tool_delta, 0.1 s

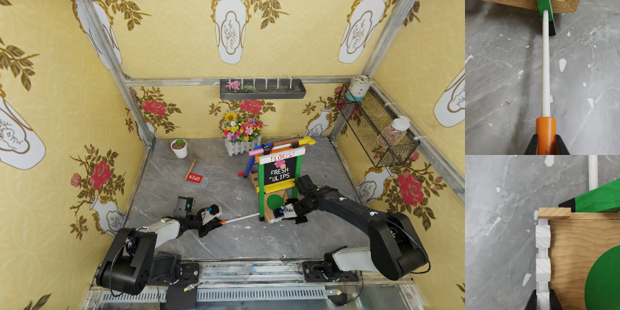R 213 824 342, -48 88 1, -24 -14 96, 10. L -71 836 322, 83 54 17, 25 -8 -96, 16. Camera 889, -1 76 65, 100 1 0

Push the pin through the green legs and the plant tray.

R500500500500500500498 L500499504501499501484
